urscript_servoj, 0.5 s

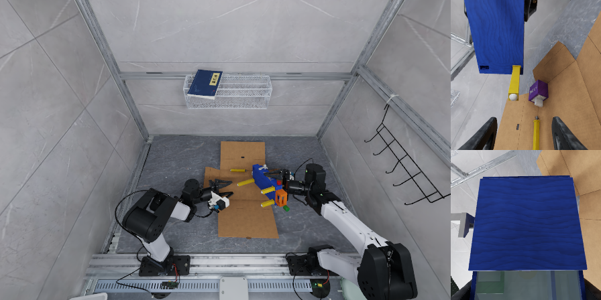R joints 9 66 37 1 -63 88, 265 -115 214, 27 94 -22, -45 -7 -89, 84. L joints -26 98 24 67 46 66, 285 36 136, 32 -95 -8, -49 -9 -87, 55. Camera -114 64 889, 64 -1 -77, 0 -100 1
servoj([0.1555, 1.1493, 0.6404, 0.0110, -1.0913, 1.5399]) # right
rq_move(28) # right
servoj([-0.4600, 1.7027, 0.4195, 1.1625, 0.8109, 1.1565]) # left
rq_move(107) # left

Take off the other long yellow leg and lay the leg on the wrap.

rq_move(64) # right
servoj([-0.4603, 1.6779, 0.4104, 1.2031, 0.7934, 1.1473]) # left
